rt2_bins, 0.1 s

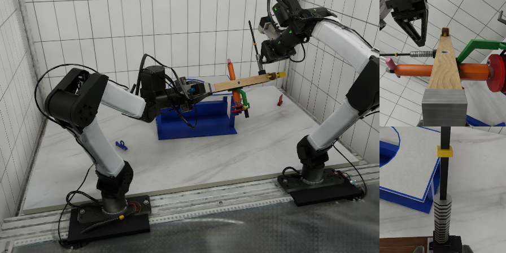R 262 -231 321, 71 14 -69, 24 -97 4, 30. L 197 -13 261, 22 -98 1, -50 -12 -86, 24. Camera -759 259 685, 85 -19 -49, -22 -98 0

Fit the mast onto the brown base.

0 128 128 128 128 128 128 169 128 128 128 128 128 128 255
